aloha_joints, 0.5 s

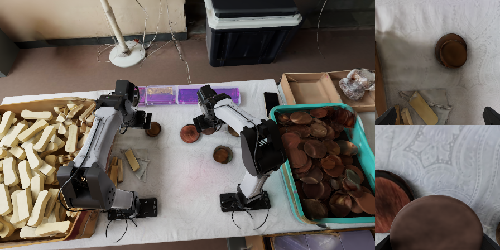R joints 20 100 71 -51 1 4, 330 -111 65, 16 5 -99, 28 -96 0, 90. L joints -7 86 76 -66 0 0, 310 193 160, 25 -2 -97, -12 -99 -1, 94. Camera -86 -7 872, 47 -1 -88, -6 -100 -2
[-0.121, 1.497, 1.322, -1.147, -0.001, -0.004, 1.00, 0.349, 1.750, 1.231, -0.884, 0.009, 0.065, 0.95]

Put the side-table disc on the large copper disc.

[-0.121, 1.497, 1.322, -1.147, -0.001, -0.004, 1.00, 0.518, 1.831, 1.306, -0.881, 0.015, 0.098, 0.88]
